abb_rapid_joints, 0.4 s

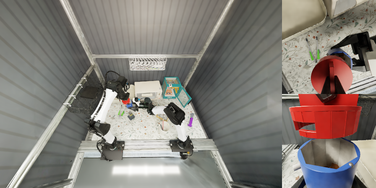R joints 44 122 68 54 -42 -1, 316 161 188, 7 100 0, 100 -7 0, 61. L joints -21 96 115 -90 0 -1, 317 186 296, 30 -11 -95, -34 -94 0, 6. Camera -115 49 882, 63 0 -77, -1 -100 -1
T_ROB_R: MoveAbsJ [44.3,121.5,67.7,53.6,-41.8,-0.8], vmax, fine, tool0;
T_ROB_R: g_MoveTo 61.3;
T_ROB_L: MoveAbsJ [-20.7,95.7,115.1,-90.2,-0.4,-1.1], vmax, fine, tool0;
T_ROB_L: g_MoveTo 5.6;

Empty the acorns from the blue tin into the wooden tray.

T_ROB_R: g_MoveTo 52.8;
T_ROB_L: MoveAbsJ [-17.0,84.1,108.8,-92.7,0.4,1.3], vmax, fine, tool0;
T_ROB_L: g_MoveTo 0.0;
